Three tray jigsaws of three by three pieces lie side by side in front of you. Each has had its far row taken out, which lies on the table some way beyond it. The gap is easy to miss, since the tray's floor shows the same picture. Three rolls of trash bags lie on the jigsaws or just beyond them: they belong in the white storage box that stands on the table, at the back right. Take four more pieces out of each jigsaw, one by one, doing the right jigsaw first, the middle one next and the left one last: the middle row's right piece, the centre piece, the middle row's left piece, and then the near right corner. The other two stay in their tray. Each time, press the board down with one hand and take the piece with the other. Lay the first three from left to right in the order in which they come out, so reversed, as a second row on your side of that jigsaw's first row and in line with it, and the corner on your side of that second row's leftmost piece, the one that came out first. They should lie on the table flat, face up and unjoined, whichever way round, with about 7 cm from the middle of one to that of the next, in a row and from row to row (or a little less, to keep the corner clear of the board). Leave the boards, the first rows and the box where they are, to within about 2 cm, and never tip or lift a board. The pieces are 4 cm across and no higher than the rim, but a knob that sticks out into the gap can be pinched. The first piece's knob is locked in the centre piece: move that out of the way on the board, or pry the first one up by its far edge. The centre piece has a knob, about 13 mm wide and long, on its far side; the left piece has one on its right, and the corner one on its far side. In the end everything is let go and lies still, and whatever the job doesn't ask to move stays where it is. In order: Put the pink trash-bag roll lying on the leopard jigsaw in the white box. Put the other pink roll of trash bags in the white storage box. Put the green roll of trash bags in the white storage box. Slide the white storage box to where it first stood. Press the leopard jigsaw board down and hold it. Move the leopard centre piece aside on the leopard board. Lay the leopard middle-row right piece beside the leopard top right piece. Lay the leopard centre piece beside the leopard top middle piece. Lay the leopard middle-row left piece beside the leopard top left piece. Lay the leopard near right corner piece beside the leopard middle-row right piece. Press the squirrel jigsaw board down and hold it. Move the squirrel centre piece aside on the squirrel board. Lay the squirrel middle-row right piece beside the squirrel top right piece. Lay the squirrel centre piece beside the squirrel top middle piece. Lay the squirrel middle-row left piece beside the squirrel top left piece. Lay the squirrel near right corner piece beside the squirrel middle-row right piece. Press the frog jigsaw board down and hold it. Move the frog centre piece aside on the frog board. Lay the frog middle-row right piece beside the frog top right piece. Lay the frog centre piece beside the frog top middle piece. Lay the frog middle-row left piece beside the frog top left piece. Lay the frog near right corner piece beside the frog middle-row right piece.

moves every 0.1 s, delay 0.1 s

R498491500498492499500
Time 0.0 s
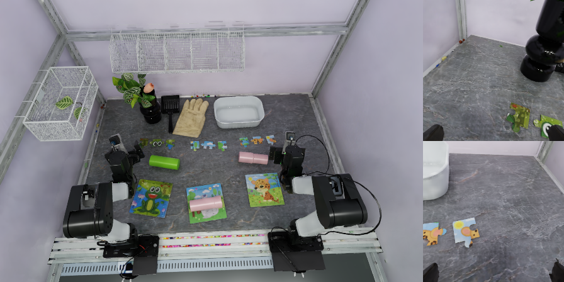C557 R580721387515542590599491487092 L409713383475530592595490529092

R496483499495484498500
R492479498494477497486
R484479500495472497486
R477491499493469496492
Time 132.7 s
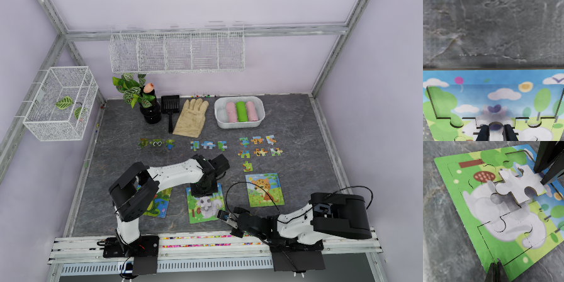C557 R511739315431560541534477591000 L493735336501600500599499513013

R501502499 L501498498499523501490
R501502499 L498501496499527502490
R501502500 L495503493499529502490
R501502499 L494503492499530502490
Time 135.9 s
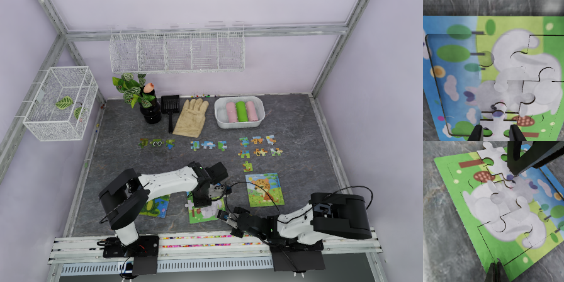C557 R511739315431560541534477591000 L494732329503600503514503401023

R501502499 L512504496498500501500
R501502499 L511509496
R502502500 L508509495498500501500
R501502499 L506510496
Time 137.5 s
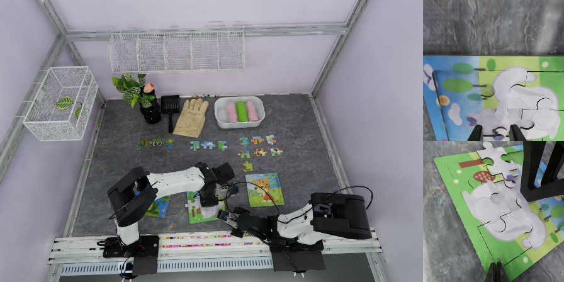C557 R511739315431560541534477591000 L498735330504600504514503401023

R502502500 L500503497
R501502499 L500501498
R501502499
R501502499
R502502500
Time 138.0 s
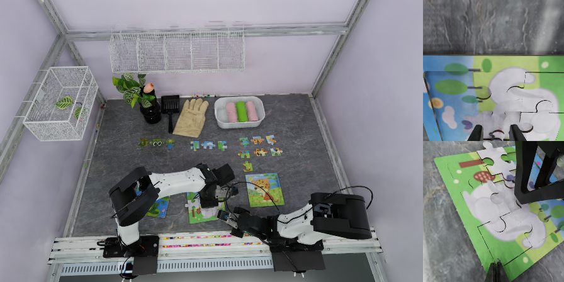C557 R511739315431560541534477591000 L498736329503600503514502401023

R502502500
R501502499
R501502499 L497503499500500501500
R501502499 L495506499499500502500
R502502500 L495508499499499503500
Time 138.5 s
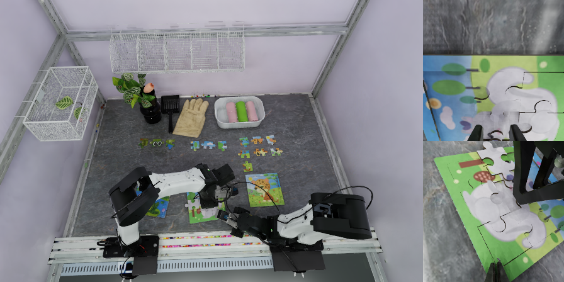C557 R511739315431560541534477591000 L497737328503600502514501401023

R502502500 L497508500499500503500
R501502500 L498505500
R501502499 L499502501
R501502499 L499502501500500501500
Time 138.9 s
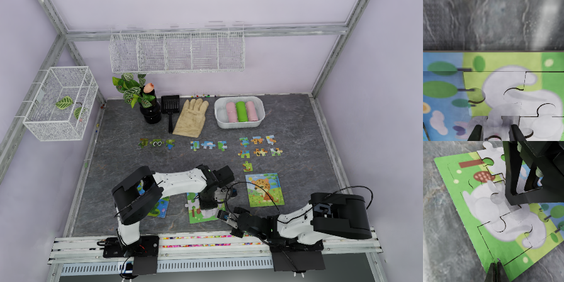C557 R511739315431560541534477591000 L497739328500600500514500401023

R501502499 L498504501
R501502499 L498506500499500502500
R501502499 L497506500
R501502499 L498506500
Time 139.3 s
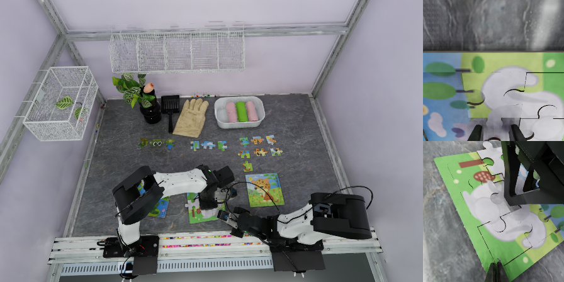C557 R511739315431560541534477591000 L497740328500600500514500401023

R502502500 L498506500
R502502500 L498505500
R502502500 L498506500
R501502499 L498505500
R501502499 L498505499
R501502499 L498505499499500502484
R501502499 L498505500499500502484
R501502499 L497505499499500502492
R501502499 L498505499499500502495
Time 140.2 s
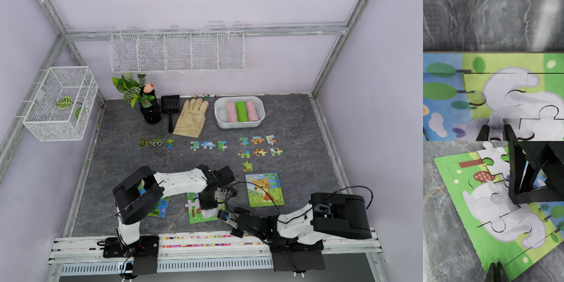C557 R511739315431560541534477591000 L497740328500600500514500401012

R502502500 L498505499499500502495
R502502500 L498505499499500502495
R502502500 L498501500
R501502499 L499496500500500501490
R501502499 L499493500
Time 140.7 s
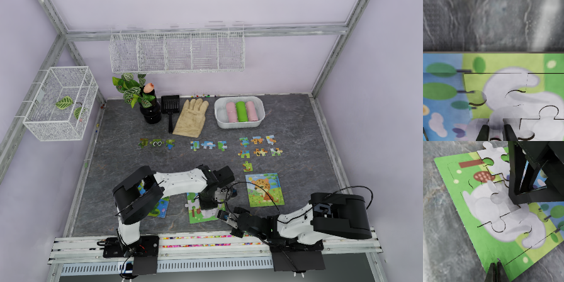C557 R511739315431560541534477591000 L497740328500600500514500401012

R501502499 L499490500
R501502499 L499486501
R501502499 L499483501
R501502499 L500484500
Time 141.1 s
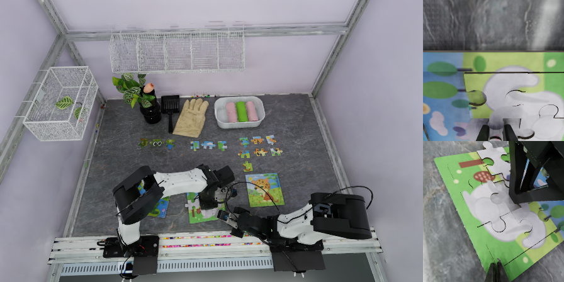C557 R511739315431560541534477591000 L497739328499600500514500401012

R502502500 L500486500
R502502500 L501488501
R502502500 L502488502
R501502499 L503488503
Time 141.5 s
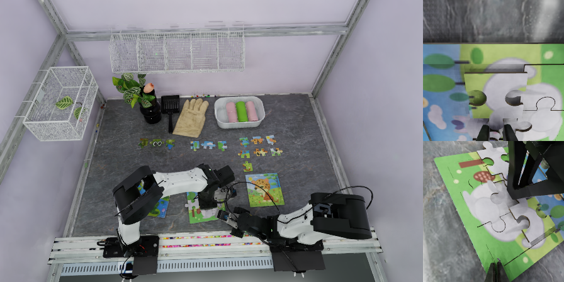C557 R511739315431560541534477591000 L496739327497600499514499401012

R501502499 L504488503
R501502499 L504488503
R501502499 L503490502
R501502499 L502493501
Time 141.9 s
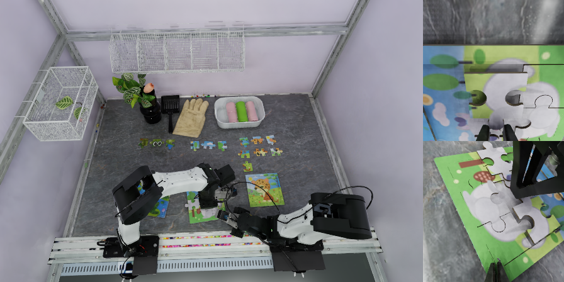C557 R511739315431560541534477591000 L496737328498600499514500401012

R501502499 L501496501
R502502500
R502502500
R501502500
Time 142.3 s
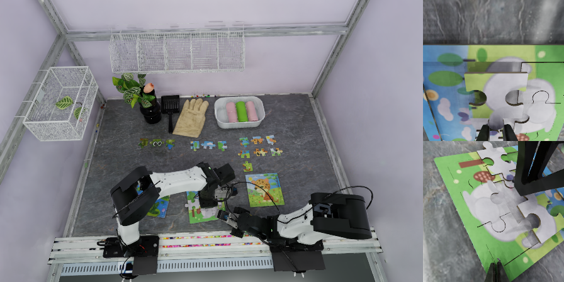C557 R511739315431560541534477591000 L496736328499600500514500401012

R501502499 L497498507
R501502499 L494495514500501500490
R501502499 L489495526500503500490
R501502499 L484496536500504500490
R501502499 L481498539500505500490
R501502500 L480502539499507501490
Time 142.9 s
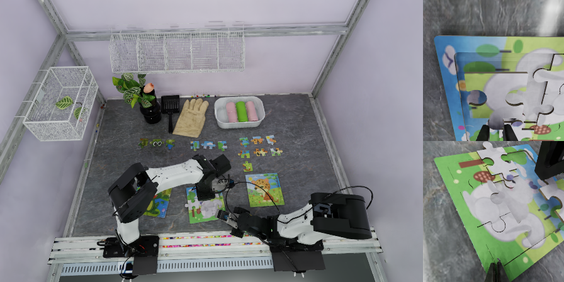C557 R511739315431560541534477591000 L493733337500600501515501401012

R502502500 L480505538498508502490
R502502500 L481508537498508502490
R501502499 L480512536497508503490
R501502499 L479512535497508503490
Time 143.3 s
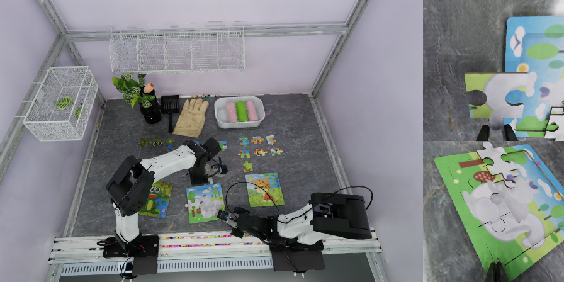C557 R511739315431560541534477591000 L487731350502600503513503401012

R501502499 L480512535496508503490
R501502499 L480511536496508503490
R501502499 L479512536496508502490
R501502499 L479513534496508502490
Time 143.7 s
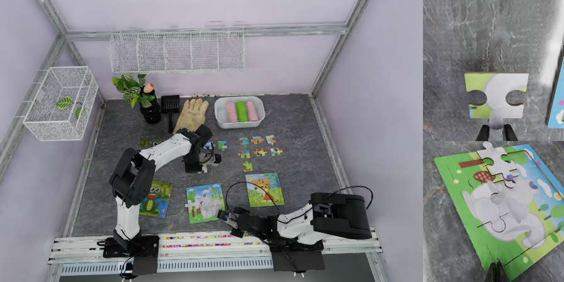C557 R511739315431560541534477591000 L481731364501600503509503400012

R502502500 L479516533496508502490
R502502500 L480519533496508502490
R501502500 L485520523495507502490
R501502499 L487524515495506502490
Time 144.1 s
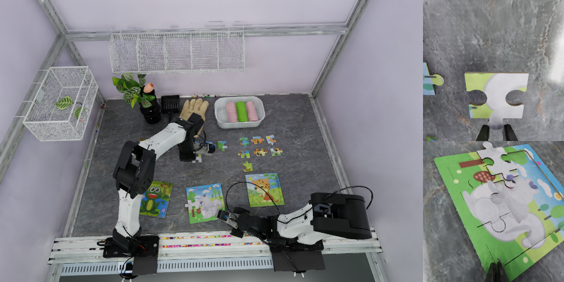C557 R511739315431560541534477591000 L475732377501600504505504400012

R501502499 L490527509495506502490
R501502499 L493527504495504502490
R501502499 L496525503496503501490
R501502499 L498520502497502500490
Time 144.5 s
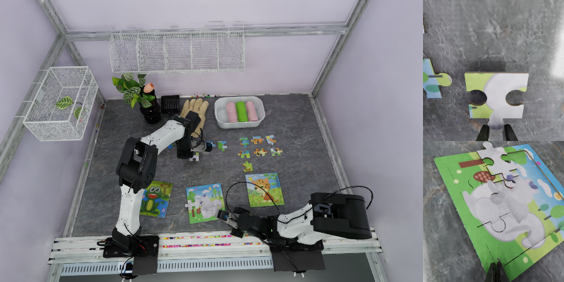C557 R511739315431560541534477591000 L473736380499600502502502400012

R501502499 L499516502
R502502500 L498511501498501500514
R502502500 L498507500497501500511
R502502500 L498500500497501500509
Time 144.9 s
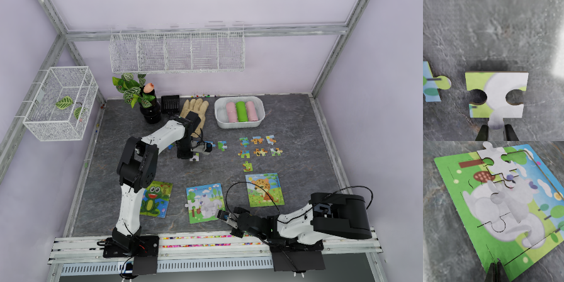C557 R511739315431560541534477591000 L473736380499600502501502400023

R501502499 L498494500
R501502499 L499490491497500501500
R501502499 L500487483497500501500
R501502499 L504491469497499500500
